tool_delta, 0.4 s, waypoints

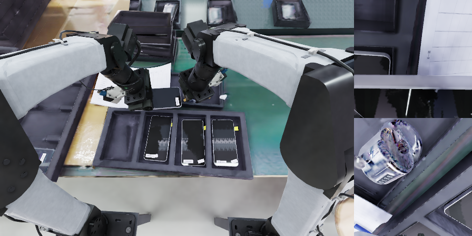R 25 459 328, -26 96 12, 50 24 -83, 11. L -105 453 325, 30 94 17, -10 -15 98, 76. Camera 551, -2 88 48, 100 3 0

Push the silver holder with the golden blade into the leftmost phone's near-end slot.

R491498500500500499489 L500500500500500500484
